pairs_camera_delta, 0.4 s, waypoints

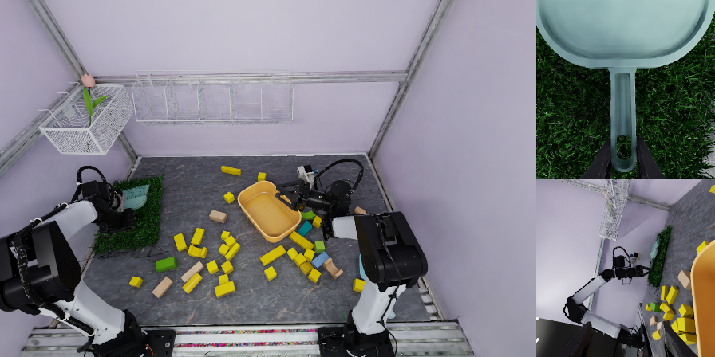R 36 43 732, -97 -22 12, 1 45 89, 59. L -509 171 835, -8 36 93, 96 -24 18, 20. Camera 790, -1 -64 -77

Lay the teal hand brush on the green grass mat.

R: position x=+0 y=+0 z=+0 grip=+1 | L: position x=+4 y=+8 z=+3 rotation rx=-2.2 ry=+0.9 rz=+0.2 grip=-20
